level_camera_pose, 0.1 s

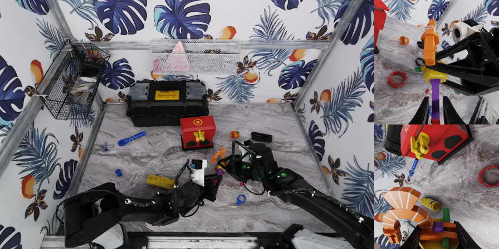R 138 724 379, -63 59 49, 63 77 -12, 40. L 111 733 333, 73 22 65, 63 -59 -50, 20. Camera 900, 0 78 63, 100 0 0
R534681345437559549563577488040 L528683333573522565563441450020

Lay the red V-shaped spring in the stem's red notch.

R539681349440559554562577483000 L520688327570534563570451449029
